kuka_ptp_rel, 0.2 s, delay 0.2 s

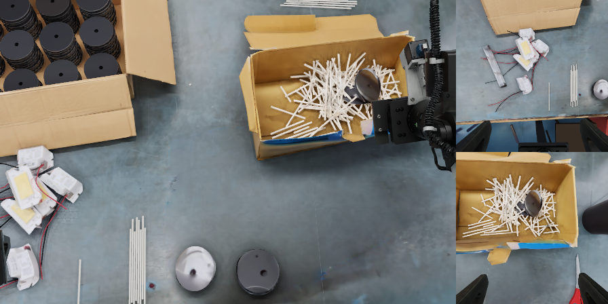R joints 2 110 108 -59 0 -4, 476 -291 218, 49 1 -87, 10 -99 4, 93. L joints 13 77 97 -85 6 12, 268 355 311, 44 -1 -90, 1 -100 2, 94. Camera 119 14 1071, 33 -1 -94, -4 -100 0

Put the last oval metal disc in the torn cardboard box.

R: PTP_REL {A1 0.00, A2 0.08, A3 0.13, A4 -0.11, A5 0.00, A6 0.00}
R: GRIP(94.0)
